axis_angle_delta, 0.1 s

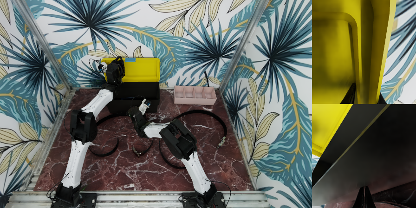R 494 55 94, 91 24 -33, -8 -69 -72, 0. L 704 141 298, 100 0 7, -7 0 100, 25. Camera -106 -59 894, 62 -2 -79, -1 -100 2

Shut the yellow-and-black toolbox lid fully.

right position: -0.3 0.3 -0.2; rotation: -0.35 0.41 0.84 0.5; gripper: 0.0
left position: 0.2 0.5 0.1; rotation: 0.46 -0.80 0.38 1.1; gripper: 1.0
